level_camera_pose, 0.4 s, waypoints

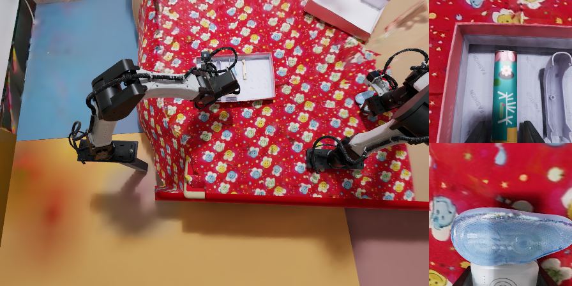R 576 905 342, -12 99 11, 92 6 39, 53. L -30 875 443, -4 74 67, 100 -3 9, 33. Camera 917, -1 98 22, 100 1 0
R644726336488599511592506539053 L493719361496574567600497509033

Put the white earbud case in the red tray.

R644717336499598522592492538012 L492711361501573569599491508033
